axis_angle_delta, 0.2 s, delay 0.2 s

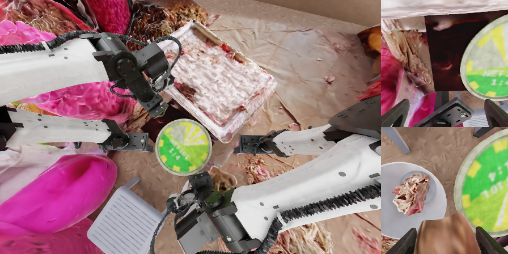R -169 -17 400, 9 24 -97, 96 25 15, 73. L 128 159 451, 1 -2 -100, -70 -71 1, 94. Camera -82 1 896, 27 2 -96, 3 -100 -2

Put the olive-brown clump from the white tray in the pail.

right position: -9.4 0.7 -5.4; rotation: 0.77 -0.47 0.42 4.4; gripper: 6.5
left position: 0.0 0.0 0.0; rotation: 0.68 0.68 0.27 0.1
